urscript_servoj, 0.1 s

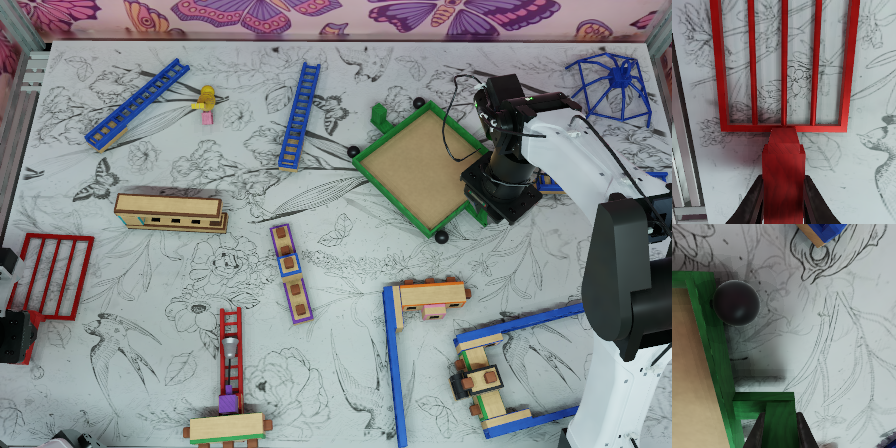R joints 11 121 90 -61 1 60, 382 -231 41, -4 -1 -100, -76 -65 3, 20. L joints 45 81 39 -38 12 48, 196 452 41, 26 -2 -97, -6 -100 0, 28. Camera 3 2 866, 40 0 -92, 0 -100 0
servoj([0.1842, 2.1038, 1.5691, -1.0669, 0.0093, 1.0511]) # right
rq_move(200) # right
servoj([0.7922, 1.4142, 0.6888, -0.6694, 0.2028, 0.8320]) # left
rq_move(179) # left

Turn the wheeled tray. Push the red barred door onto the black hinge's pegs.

servoj([0.1839, 2.0994, 1.5715, -1.0457, 0.0063, 1.0505]) # right
rq_move(255) # right
rq_move(255) # left
